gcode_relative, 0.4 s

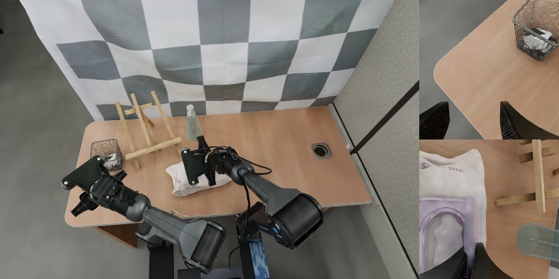R 214 4 113, 43 36 -83, 84 19 51, 2. L 92 308 195, 31 48 -82, 72 -69 -13, 45. Camera -186 -31 913, 52 -1 -85, -6 -100 -3

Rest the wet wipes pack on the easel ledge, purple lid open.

T1 G91 G1 X-1.4 Y-1.3 Z8.1 A0.1 B-0.1 C0.0 S0.0
T2 G91 G1 X0.0 Y0.0 Z0.0 A0.0 B0.0 C0.0 S44.1
